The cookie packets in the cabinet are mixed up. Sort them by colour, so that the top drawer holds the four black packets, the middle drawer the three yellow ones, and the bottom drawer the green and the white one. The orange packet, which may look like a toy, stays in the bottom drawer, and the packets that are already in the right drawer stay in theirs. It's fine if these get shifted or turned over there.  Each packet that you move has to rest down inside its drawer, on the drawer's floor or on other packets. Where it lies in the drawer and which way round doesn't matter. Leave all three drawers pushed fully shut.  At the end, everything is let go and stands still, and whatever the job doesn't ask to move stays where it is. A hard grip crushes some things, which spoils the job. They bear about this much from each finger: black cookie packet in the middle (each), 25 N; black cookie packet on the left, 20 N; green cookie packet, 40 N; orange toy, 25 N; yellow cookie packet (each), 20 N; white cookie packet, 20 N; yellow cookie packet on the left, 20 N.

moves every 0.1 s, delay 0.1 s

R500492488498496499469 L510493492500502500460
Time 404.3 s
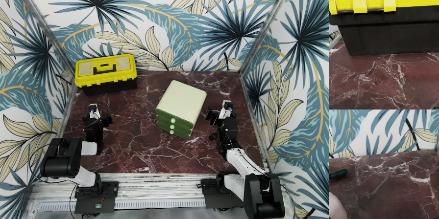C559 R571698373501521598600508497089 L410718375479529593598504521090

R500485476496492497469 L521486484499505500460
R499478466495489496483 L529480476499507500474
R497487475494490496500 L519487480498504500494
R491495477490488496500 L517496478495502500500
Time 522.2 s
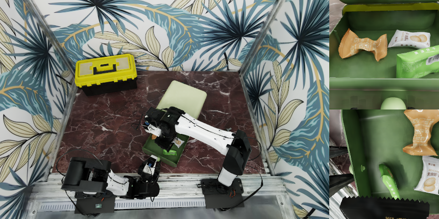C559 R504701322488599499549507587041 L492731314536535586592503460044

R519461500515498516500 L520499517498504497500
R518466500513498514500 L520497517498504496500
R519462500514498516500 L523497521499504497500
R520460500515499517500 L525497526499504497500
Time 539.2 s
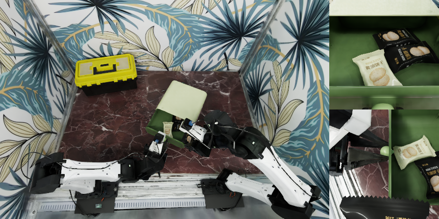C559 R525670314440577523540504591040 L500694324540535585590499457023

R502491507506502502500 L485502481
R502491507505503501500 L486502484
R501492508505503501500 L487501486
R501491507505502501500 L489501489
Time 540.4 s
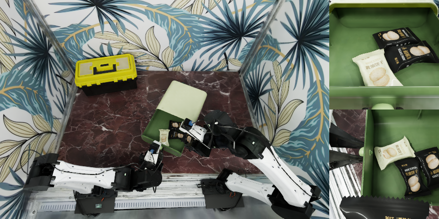C559 R525670314440577523540504591040 L497695316540536585591499458023

R502492508505503501500 L493501497
R502492508505503501500 L493500497
R502492508505503501500 L493500497
R502491507506503502500 L493500497
R502491507506503502500 L493500497
R502491507506503502500 L493500497
R502492508505503501500 L493500498
R501492508505503501500 L495501500
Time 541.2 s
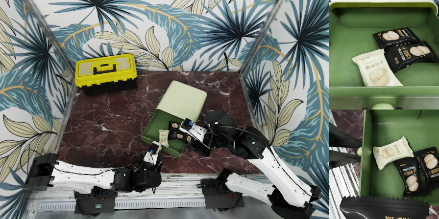C559 R525670314440577523540504591040 L496695315540536584590499457023

R501492508505503501500 L496500501
R502491507506503502500 L497500501
R502491507506503502500 L497500501
R502491507506503501500 L497500501
R501492508505503501500 L497500502
R502492508505503501500 L497500502
R502491507506503501500 L497500502
R502491507506503502500 L498500502
R502491508506503502500 L498500502
R502491508506503501500 L498500502
R502492508505503501500 L498500502
R502492508505503501500 L498500502
R502491507506503502500 L498500502
R491494516507502495500 L498500501501499501522
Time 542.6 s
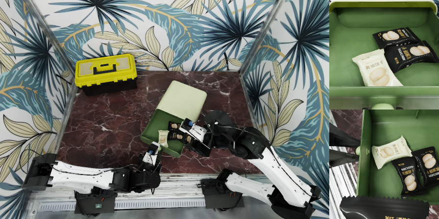C559 R525670314440577523540504592040 L496695315541536584590499457023

R480498526509501488500 L498500502501499501522
R479497528510501487500 L499501501500500500514
R478498534511502485500 L500502500
R479496536513502484500 L501502499
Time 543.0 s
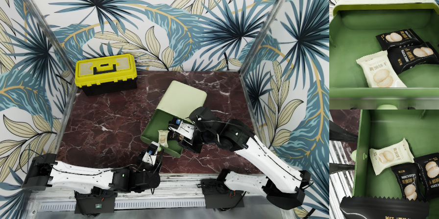C559 R517675319453586520536499593040 L494694315539534585591502458044

R484486531515502488500 L503501498
R482491533514501486500 L503502498
R482495534514501483500 L503502499
R485493531513501485500 L503502499
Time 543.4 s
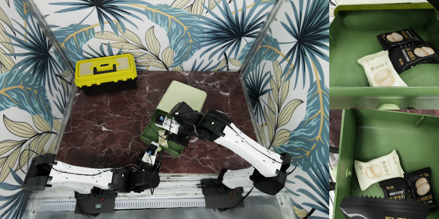C559 R508676326465590525533487593040 L494694315539534585591502458044

R483495531513500483500 L501502494
R484495532513499481500 L499502489
R486492529512499484500 L498502489
R487501530511499482500 L496502489
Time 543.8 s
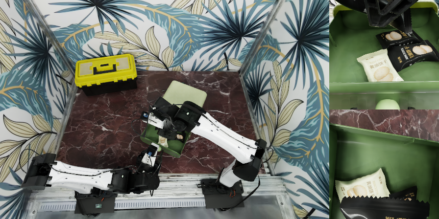C559 R498678334479593530527476593040 L494694313540534585590503457044

R491506530510499480500 L495502489497499498500
R492504528509499482500 L496502489497499498500
R498513525506499484500 L496501489497499498500
R506516521504499486500 L496499490497499497500
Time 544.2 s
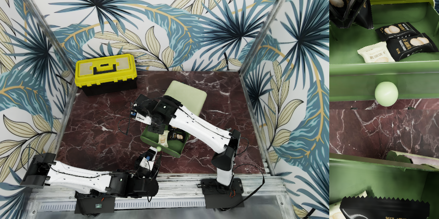C559 R492685341494595532521470593040 L492695310539535585590504457044

R509514519503499488500 L497497490497499496500
R507508517504500491500 L499495493497498496500
R508507517505501493500 L501495496497498496500
R507505517505501495500 L503495498498498496500
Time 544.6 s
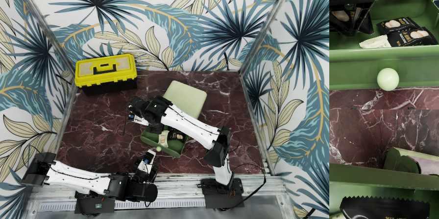C559 R492691342502596529517471594040 L490695308539535585590504457044

R508505516505501496500 L504497498498499496500
R507506516505500496500 L505497498498500497500
R506506515505500496500 L505498498497500497500
R504504514505500497500 L505498498497500497500
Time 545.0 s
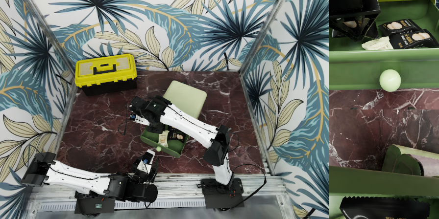C559 R494694344505596528516472595040 L490695308539534586590504458044

R503504514506500498500 L505498498497500497500
R502506515506501498500 L505498498497500497500
R501505516506501499500 L505498498497500497500
R500500515507501500500 L505498498498500497500
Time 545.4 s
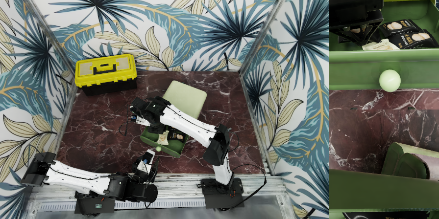C559 R495697344507596527515472595040 L490695308539534586591502458044

R500499515507500500500 L504500498
R500498514507500500500 L503502498
R500497514507501500500 L502502498
R500497514506501500500 L502501498
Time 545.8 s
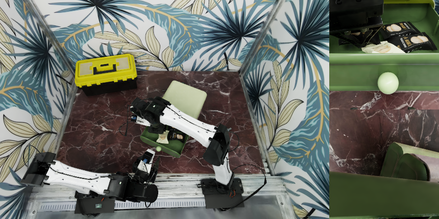C559 R495697344507596527515472595040 L491694308539534586591501458044

R500497514506501500500 L502501498
R500497514506501500500 L502501499
R499497514506501500500 L502501499
R499497513506501500500 L502501499
R499497513506501500500 L502501498
R499497512506501500500 L502501499
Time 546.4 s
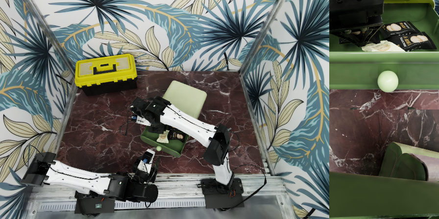C559 R495697345507596528515472595040 L491694308539534586591500458044

R499497512506501500500 L502501499
R499497512506501500500 L502501499
R499497511506501501500 L502501499
R498497511506501501500 L502501499
R498497510505501501500 L502501499
R497497509504500501500 L502501499
R497497508504500501500 L502501499
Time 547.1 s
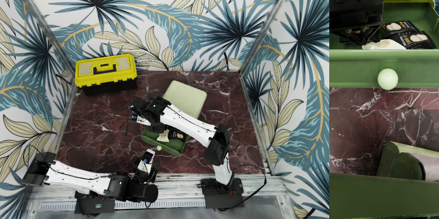C559 R496697346508595529515470594040 L491695307539534585591501458044

R497497508504500501500 L502501499
R497497508504500501500
R497497508504501501500
R497497508504501501500
R497497508504500501500
R497497508504500501500
R497497508504500501500
R497497508504501501515
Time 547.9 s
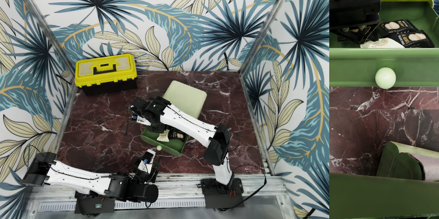C559 R496697346508595529515470594040 L491695307539535585591500458044

R497497508504501501515
R499497506503501501509
R502498503
R504498501
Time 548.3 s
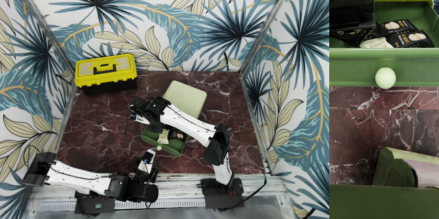C559 R494697348505595532516468593054 L491695307539535585591500458044

R505498500
R505488495501500498500
R504477491
R504468486501505501500
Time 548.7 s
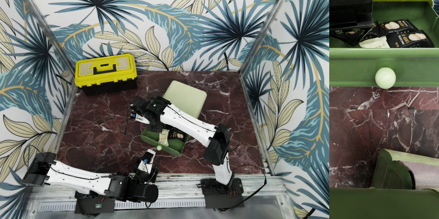C559 R493696348504595532517467593054 L491695307539535585591500458044

R505464482501510503500
R508473476498516503500
R511480475496521504500
R512487476495525505500
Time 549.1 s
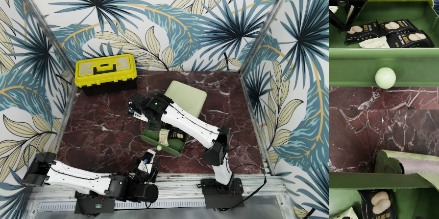C559 R492686345501594534529467590054 L491695307539535585591500458044

R512492477494527506500
R510493477494528507500
R509492477494528508500
R508490477494528509500
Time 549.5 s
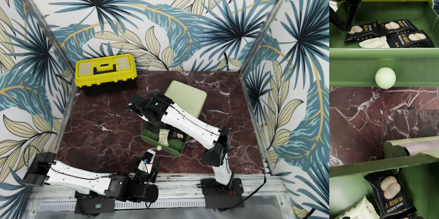C559 R494686341503596529552474581054 L491695307539535585591500458044

R509489476494528510500
R510488476495528510500
R512486475495528510500
R512485475495528510500
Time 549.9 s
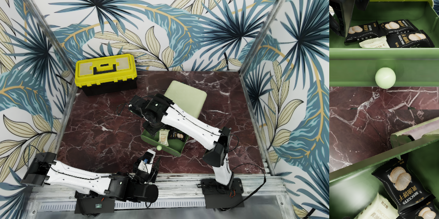C559 R494687338501597524573483566054 L491695307539535585591500458044

R512485475495529510500
R512486475495529510500
R512487475494528510500
R512487475495528510500
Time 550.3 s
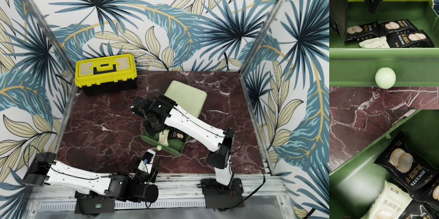C559 R495686333498598520589493545054 L491695307539535585591500458044

R511487476495528511500
R508488481497521508500
R507488483497519508500
R506488484498519508500
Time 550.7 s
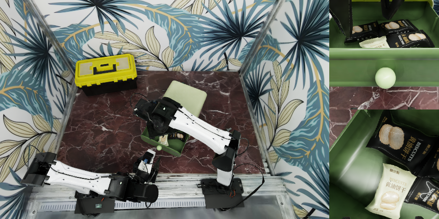C559 R497685329495598517597501524054 L491695307539535585591500458044

R507489484497518507500
R508487483497519508500
R508488483497519508500
R509489483497518507500
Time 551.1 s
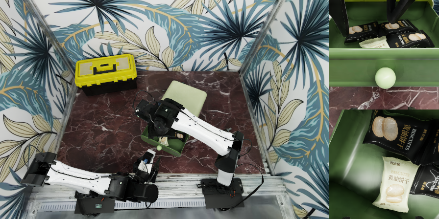C559 R497684327492598515599507507054 L491695307540535585591500458044

R507489486498513506500
R506489489499508504500
R506490491500505502500
R507491491500503501500
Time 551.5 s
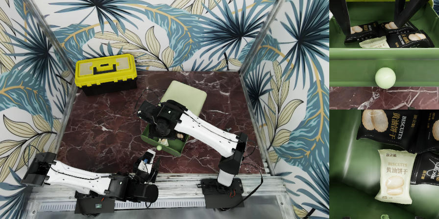C559 R497684326490598515599511497054 L491695307540535585591500458044

R507491491
R507491492
R507491492
R507491492
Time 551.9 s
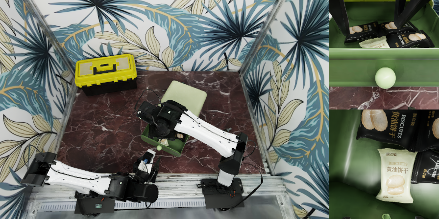C559 R497684325490598515599511496055 L491695307540535585591500458044

R507491492
R507491492
R507491493
R507493495
R506496497
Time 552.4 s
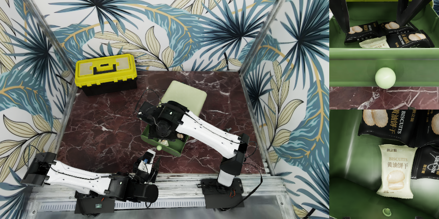C559 R498682324488598515599513495055 L491695307540535585591500458044

R504499498
R503500499
R503500499
R502500499
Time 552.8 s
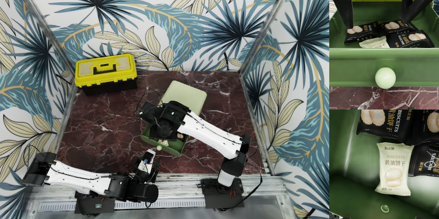C559 R498682324488598515599513495055 L491695307540535585591500458044

hold
hold
hold
hold
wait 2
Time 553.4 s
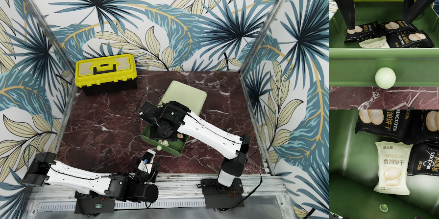C559 R499682323489598515599512495055 L491695307540535585591500458044

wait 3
R500501504501500500500
R501503506502500499500
R501504507503500499500
R501506509504500498500
R501508510504500498500
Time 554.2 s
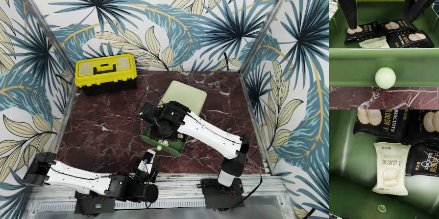C559 R499682324490598516599511495055 L491695307540535585591500458044

R501508510504500498500
R501508511504500498500
R501508512504500498500
R501508512504500498500
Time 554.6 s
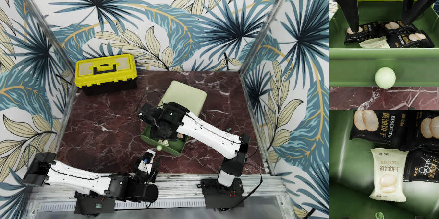C559 R499683325492598518599509495055 L491695307540535585591500458044

R501509512504500497500
R501510512504500497500
R501510512504500497500
R501512511503500497500
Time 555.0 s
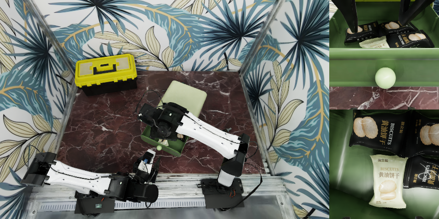C559 R499685327493597521600508495055 L491695307540535585591500458044

R501512511503499498500
R501512510502499498500
R500512509
R500511508
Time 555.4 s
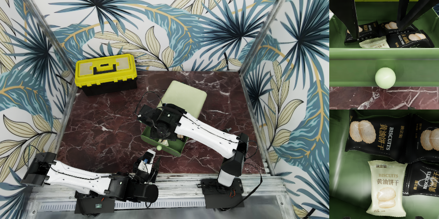C559 R499687328495597522600507495055 L491695307540535585591500458044

R500510507
R500510507
R500509508
R501509507
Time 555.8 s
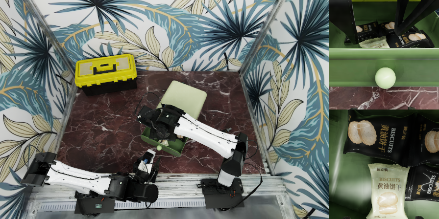C559 R499690328495597522600506495055 L491695307540535585591500458044

R501509507
R500509507
R501508507
R501507507
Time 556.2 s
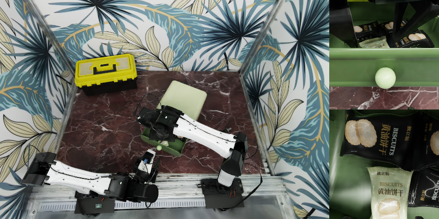C559 R499692329495597522600506495055 L491695307540535585591500458044

R501508507
R501507507
R502507507
R502507507
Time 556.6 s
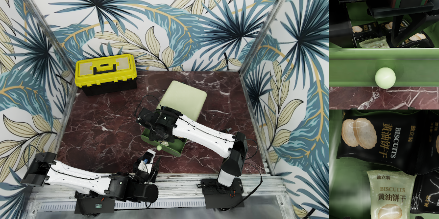C559 R498695329495597522600506495055 L491695307540535585591500458044

R502507506
R502508506
R502509505
R502509505
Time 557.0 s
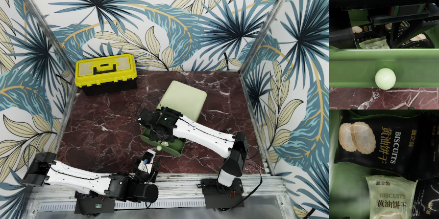C559 R498696330495597523600507494055 L491695307540535585591500458044

R502509504
R502510504
R502509504
R504509504500499498500
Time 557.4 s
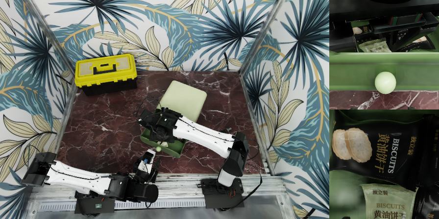C559 R499698330495597524600507494055 L491695307540535585591500458044

R505510503500499496500
R506510503500499496500
R506509503500499496500
R505509503500499496500
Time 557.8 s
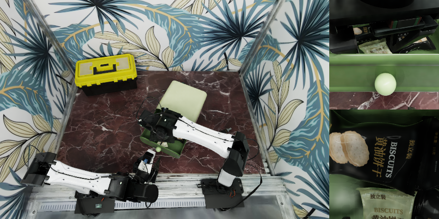C559 R499699330496597524600506494055 L491695307540535585591500458044

R505509503500499497500
R505508503500499497500
R505508503500499497500
R504507503499499497500
R504507503499499497500
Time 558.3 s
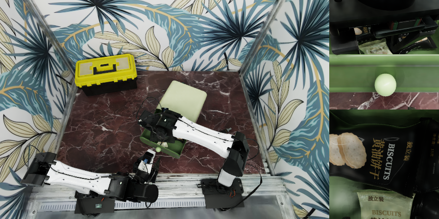C559 R499699330496597524600506494055 L491695307540535585591500458044

R504507503499499497500
R504507502499499497500
R504507502499499497500
R504507502
R503507502
R503507502
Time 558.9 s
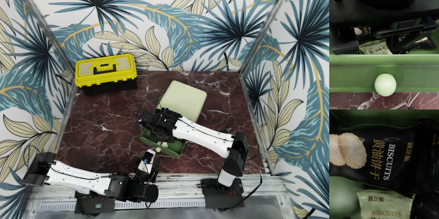C559 R499699330496597524600505495055 L491695307540535585591500458044

R503507502
R503507501
R503507501
R503507501
R503507501
R503507501
R502506501
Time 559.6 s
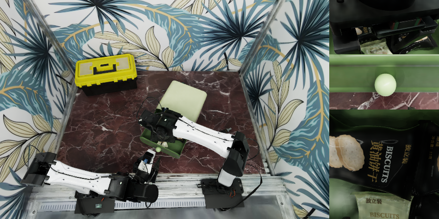C559 R500700331497597524600504495055 L491695307540535585591500458044

R501505501
R500504500
R500504500
R500503500
R500503500
R500503500500500499495
R500503500500500499495
